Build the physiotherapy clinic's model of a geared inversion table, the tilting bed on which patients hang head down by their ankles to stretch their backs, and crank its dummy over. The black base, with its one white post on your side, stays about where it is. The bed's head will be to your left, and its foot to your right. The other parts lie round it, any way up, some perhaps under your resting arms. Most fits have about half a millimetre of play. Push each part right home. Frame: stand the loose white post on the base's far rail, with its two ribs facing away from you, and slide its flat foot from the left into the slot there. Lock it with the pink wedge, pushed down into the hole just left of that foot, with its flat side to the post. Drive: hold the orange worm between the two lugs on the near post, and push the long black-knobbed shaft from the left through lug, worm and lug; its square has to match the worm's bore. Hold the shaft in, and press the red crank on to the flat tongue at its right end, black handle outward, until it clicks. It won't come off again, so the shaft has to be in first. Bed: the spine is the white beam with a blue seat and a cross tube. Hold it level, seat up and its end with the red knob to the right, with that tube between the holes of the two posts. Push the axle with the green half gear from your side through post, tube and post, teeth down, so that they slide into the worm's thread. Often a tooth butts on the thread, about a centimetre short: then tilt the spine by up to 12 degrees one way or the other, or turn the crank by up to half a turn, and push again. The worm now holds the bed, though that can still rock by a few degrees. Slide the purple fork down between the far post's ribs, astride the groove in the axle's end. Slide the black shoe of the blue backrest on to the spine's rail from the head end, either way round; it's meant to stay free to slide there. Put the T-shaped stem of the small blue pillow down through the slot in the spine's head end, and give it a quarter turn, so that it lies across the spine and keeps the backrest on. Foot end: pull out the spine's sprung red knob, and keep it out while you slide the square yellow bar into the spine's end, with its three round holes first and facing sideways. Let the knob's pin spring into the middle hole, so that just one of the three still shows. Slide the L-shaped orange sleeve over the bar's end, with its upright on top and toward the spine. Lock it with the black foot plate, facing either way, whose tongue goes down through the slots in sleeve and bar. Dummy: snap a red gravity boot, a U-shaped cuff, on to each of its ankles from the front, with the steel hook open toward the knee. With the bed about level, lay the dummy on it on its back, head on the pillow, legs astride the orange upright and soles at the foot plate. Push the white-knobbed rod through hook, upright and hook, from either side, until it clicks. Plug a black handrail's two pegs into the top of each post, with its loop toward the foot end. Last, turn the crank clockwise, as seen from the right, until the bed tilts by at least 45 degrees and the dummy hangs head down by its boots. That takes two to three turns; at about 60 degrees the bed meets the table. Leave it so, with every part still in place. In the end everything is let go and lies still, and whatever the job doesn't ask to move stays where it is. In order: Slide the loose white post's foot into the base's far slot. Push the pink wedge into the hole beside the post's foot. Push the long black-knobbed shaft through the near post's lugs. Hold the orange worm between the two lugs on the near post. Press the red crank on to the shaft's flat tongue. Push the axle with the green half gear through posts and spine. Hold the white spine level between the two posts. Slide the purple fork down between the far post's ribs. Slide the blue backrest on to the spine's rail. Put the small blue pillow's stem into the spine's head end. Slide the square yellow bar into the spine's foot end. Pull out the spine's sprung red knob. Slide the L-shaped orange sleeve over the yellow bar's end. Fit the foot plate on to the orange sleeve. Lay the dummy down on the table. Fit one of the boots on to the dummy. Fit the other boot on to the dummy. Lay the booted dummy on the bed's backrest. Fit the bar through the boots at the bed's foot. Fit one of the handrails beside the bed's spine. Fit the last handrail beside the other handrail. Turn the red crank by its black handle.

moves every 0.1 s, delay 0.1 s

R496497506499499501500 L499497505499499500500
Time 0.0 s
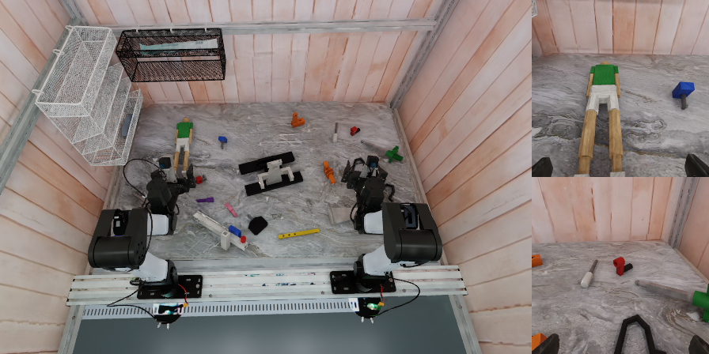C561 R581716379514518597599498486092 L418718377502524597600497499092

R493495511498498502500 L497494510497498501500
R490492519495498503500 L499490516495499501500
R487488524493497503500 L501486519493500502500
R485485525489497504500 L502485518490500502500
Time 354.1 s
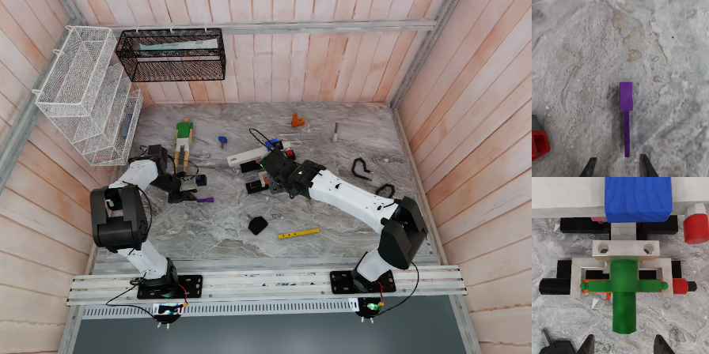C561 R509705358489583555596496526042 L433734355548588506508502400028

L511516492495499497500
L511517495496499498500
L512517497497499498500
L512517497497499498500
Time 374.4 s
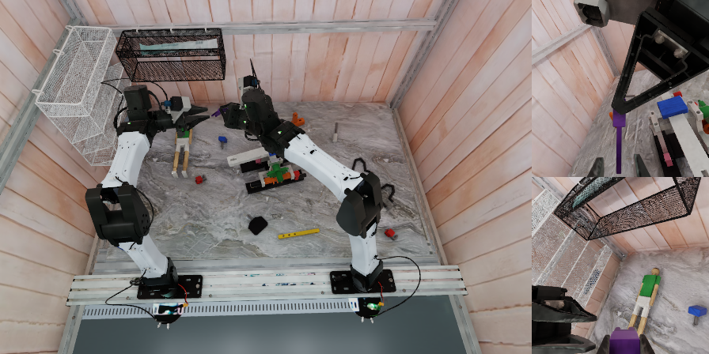C561 R465664394434533567569561538019 L453665391595512529524536410020

R556518488494506475490 L517518507492505500500
R564523493493507469490 L523532513486505501500
R565531500492507464490 L527550519480504501500
R559544511491507461490 L532568520471504502500
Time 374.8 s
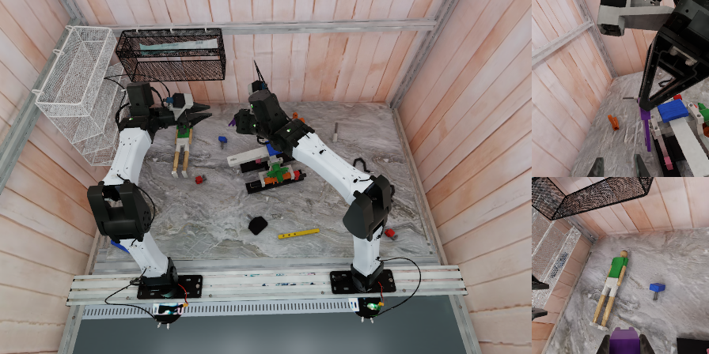C561 R478670392445551567582548531019 L456665393596513526521534408020

R553552519491506460490 L534576520467504503500
R546558520490504461490 L536577516465504504500
R543560516489502463490 L538578510465505505500
R539546508491500468490 L536576503466505506500
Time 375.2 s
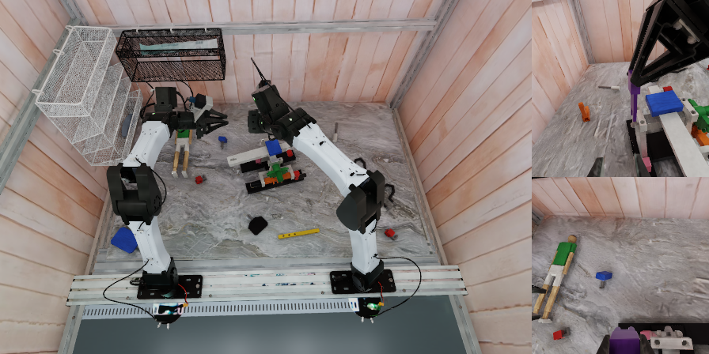C561 R490681398467568565594522525019 L466683398597520515514509401020

R536528503494499473490 L535573499469505507500
R521508501498498484490 L530567495472504507500
R508496501501498492490 L527562493474504507500
R504497501501499495490 L522553492478503506500
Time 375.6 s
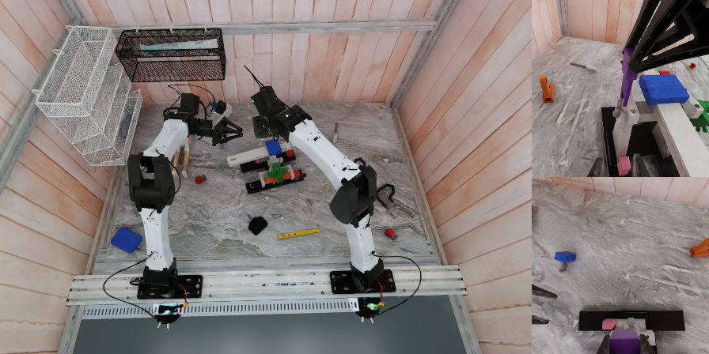C561 R496689399480576562597505526019 L476700398596526503508484402020

R505501501500499495490 L518548492481503506500
R507504501500500495490 L510533495488502504500
R507504502500500495490 L504520500494500502500
R507504501500501495490 L501515500496500501500
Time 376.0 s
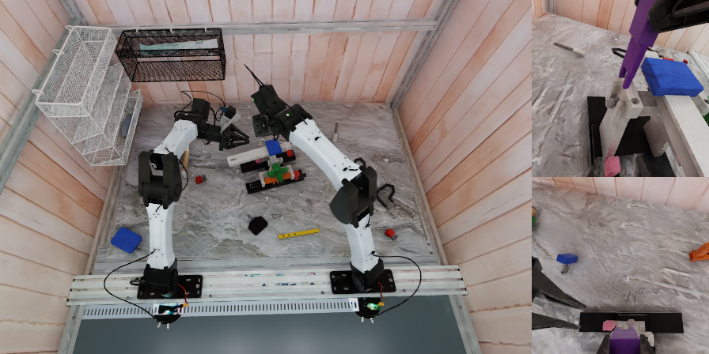C561 R496688399479575562596504527019 L481707397596529497506472404020

R507504501500501496490 L501515500497500501500
R508504502500501496490 L502515499496500501500
R508504502499501496490 L503515499496500501500
R508504501499501496490 L503515498496500501500
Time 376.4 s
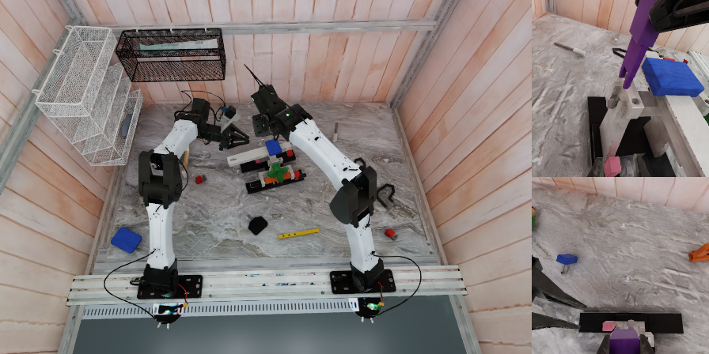C561 R495688399479575563596504527019 L481707397596529497506473404020

R507504501499501495490 L503515498496500501500
R507504500499501495490 L503516498496501501500
R507504501499501495490 L503516498496501501500
R508504501499501496490 L503516498496500501500
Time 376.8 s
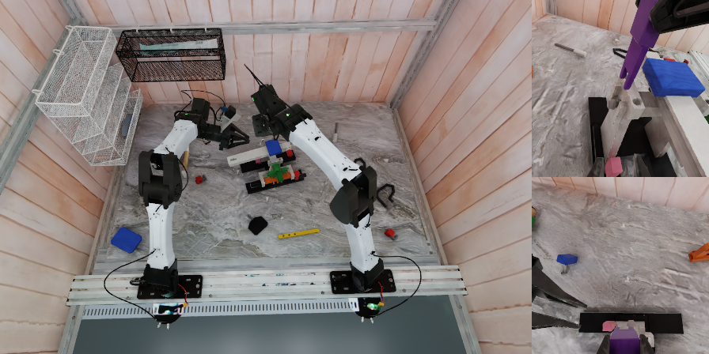C561 R495688399479575563596504527019 L481707398596529498506473404020

R508504501499501496490 L503516498496500501500
R508504501499501495490 L503516498496500501500
R507504501499501495490 L503516497495500501500
R507504501499501495490 L503516497495501501500
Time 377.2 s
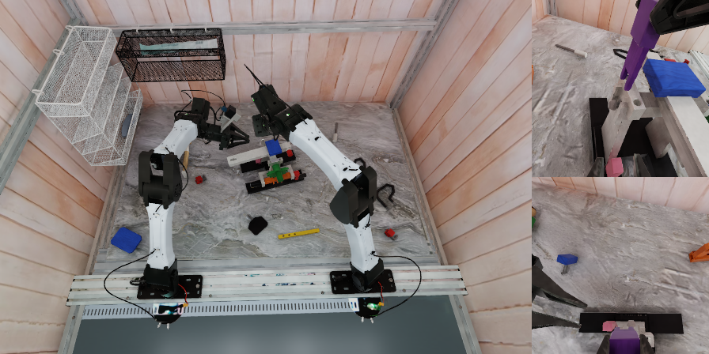C561 R495688399479575563596504527019 L481707398596529498506474404020

R507504501499501495490 L503517497495501502500
R508505501499501495490 L503516497495500501500
R508505501499501495490 L503517497495500501500
R507505501499501496490 L502517498496500501500
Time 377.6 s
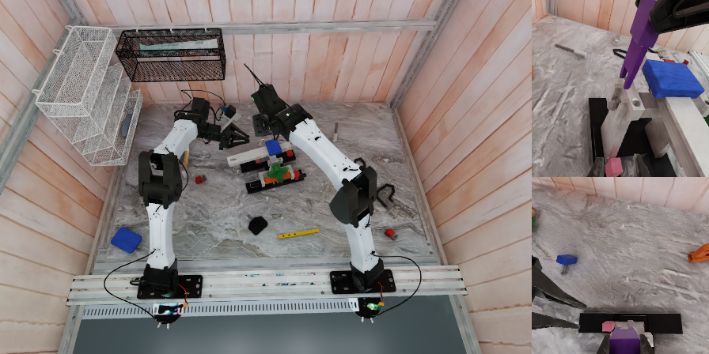C561 R496687400480575563596504527019 L481707398596529498506473404020

R506505500499500496490 L502517497495500501500
R506505501499500496490 L503516497495501501500
R505505500499500496490 L503516497495501501500
R508507501499502496490 L503516497495501501500
R511509503500503496490 L503516497496500501500
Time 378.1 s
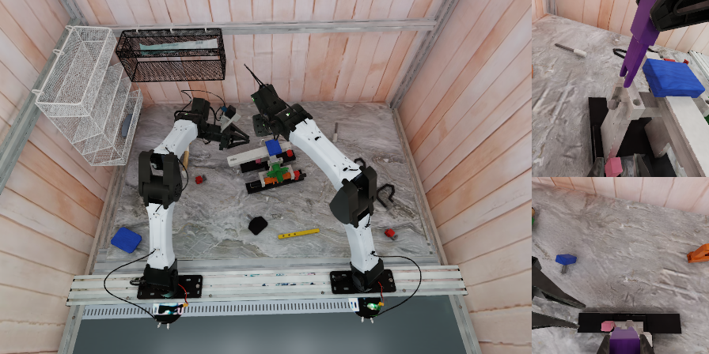C561 R496687400480575563596503527019 L481707398596529498506473404020

R513511503499504495490 L503516497496501501500
R513512501499503495490 L503517498496501501500
R511509501500503496490 L503516498496500501500
R510510501500502497490 L503516498496500501500
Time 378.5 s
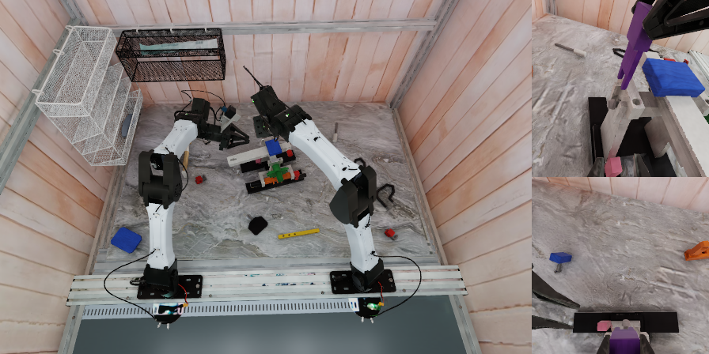C561 R497690400482576562597501526019 L481707398596529498506473404020

R508506501 L503516498496500501500
R507502501 L502516497495500501500
R507497502 L503516497495501501500
R507493501 L503516496495501501500
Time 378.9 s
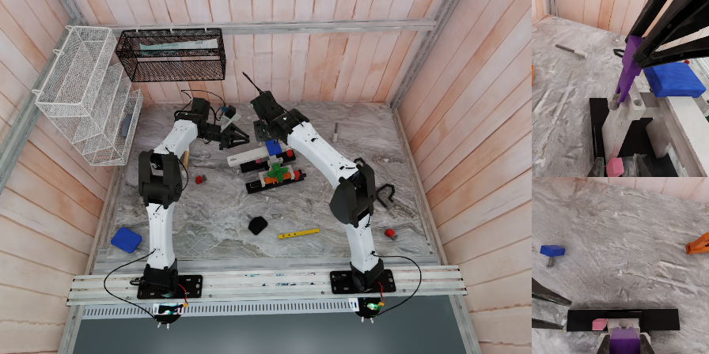C561 R497695399484578561597500525019 L481707398596529498506474404020

R507489501503502500490 L503516496495500501500
R508490501 L503516497495500501500
R503490498501500501490 L503516497495500501500
R497490496501499502490 L503515497496501501500
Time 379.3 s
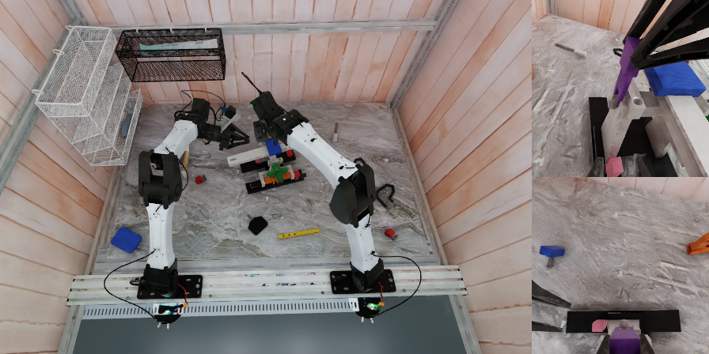C561 R497695400484577561597500525019 L481707398596529498506473404020

R497490496 L502515497496501501500
R499490497 L502515497496500501500
R501490498 L503515497496500501500
R501490498 L503515497496501501500
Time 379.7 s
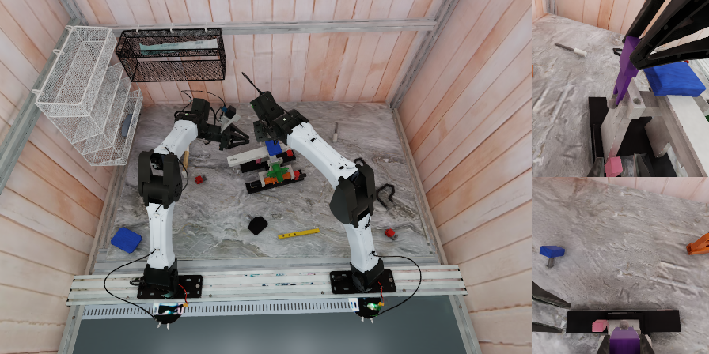C561 R497695400484577561597500525019 L481707398596529498506473404020

R501490498 L503515497495501501500
R501490498 L503514497495500501500
R501490498 L503514498496500501500
R501490499 L503515498496500501500
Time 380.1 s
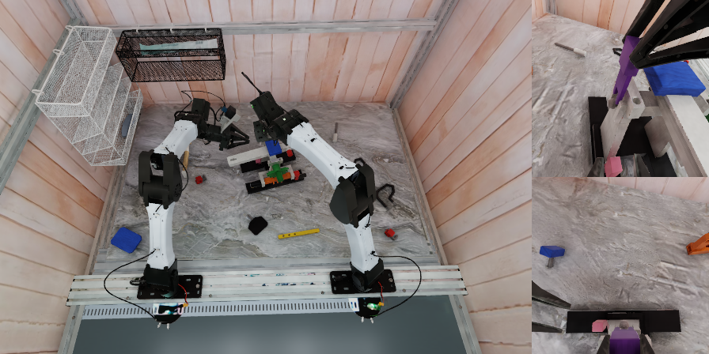C561 R497695400484577561597500525019 L481707398596529498506473404020

R501491498 L503515498496501501500
R500492499 L503515497496501501500
R500494499 L503515497495500501500
R500495499 L503515497496500501500
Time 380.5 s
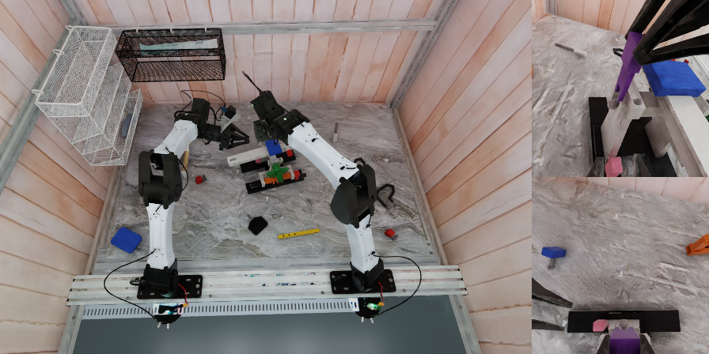C561 R497694399484577562597500525019 L481707398596529498506473404020

R500495499 L503515497496500501500
R500495499 L502515497496501501500
R500495499 L502514497496501501500
R500495499 L503514497495501501500
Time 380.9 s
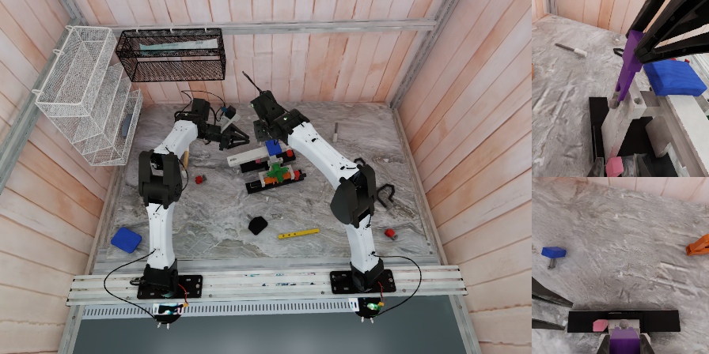C561 R497694399483577562597500525019 L481708398596529498506473404020

R500496499 L503515497496501501500
R500498500 L503515498496500501500
L503515498496500501500
R502502501 L503515498496500501500
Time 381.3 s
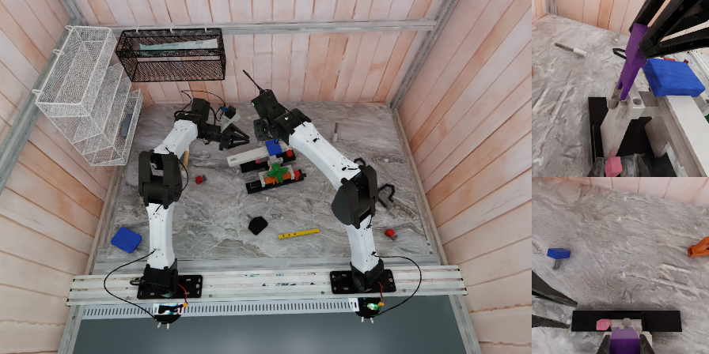C561 R497692399482576562596502526019 L481707398596529498506473404020

R502502501 L503516497496500501500
R502502501 L503516497495501501500
R502502501 L503516497495501501500
R502502501 L502515497495500501500
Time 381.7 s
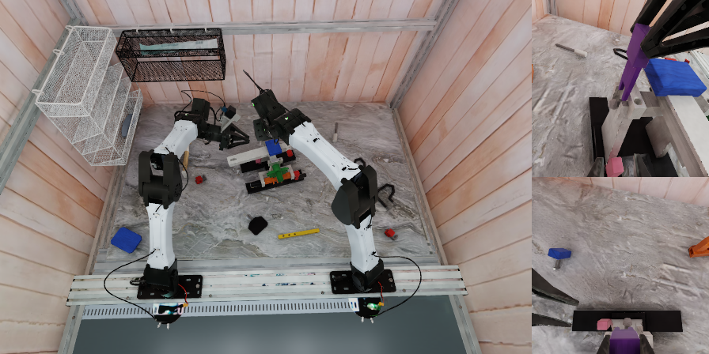C561 R496692399481576562596502526019 L481707398596529498506473404020

R502502501 L503515497496500501500
R502502501 L503516497496501501500
R502502501 L503516497495501501500
R502502501 L502515497495500501500
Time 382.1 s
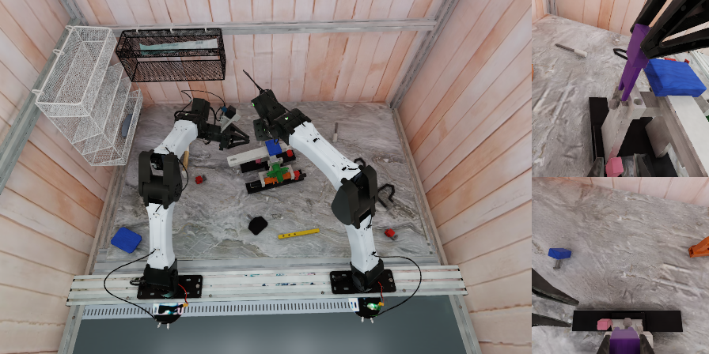C561 R496692399481576562596502526019 L481707398596529498506473404020

R501502501 L503515498496500501500
R501502501 L503515498496501501500
R505501500500502498490 L503515497496501501500
R509501499500503498490 L503515497495500501500
